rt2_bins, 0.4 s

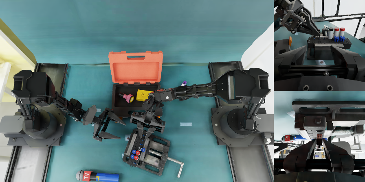R -62 -23 86, -66 22 -72, -32 -95 1, 14. L -34 79 88, -33 -94 -7, -94 33 0, 61. Camera -202 -7 873, 42 1 -91, 0 -100 -2

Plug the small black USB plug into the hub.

0 128 128 124 128 128 128 255 128 128 128 128 128 128 50
